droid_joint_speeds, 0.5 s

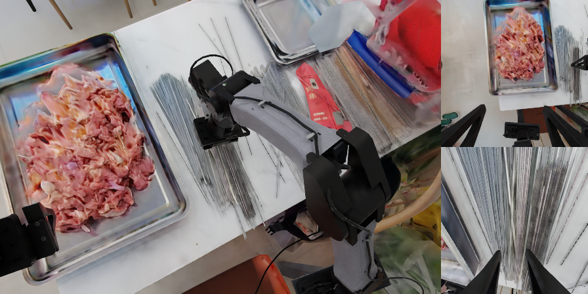R joints 19 123 98 -57 -11 18, 404 -51 47, 4 23 -97, 3 -97 -23, 41. L joints 13 77 98 -84 6 10, 276 278 306, 46 1 -89, 2 -100 0, 92. Camera 154 12 751, 31 -11 -94, -32 -95 1

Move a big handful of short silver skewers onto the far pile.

[0.00, 0.09, 0.03, 0.00, 0.00, -0.02, 0.73, 0.00, 0.00, 0.00, 0.00, 0.00, 0.00, 0.00]
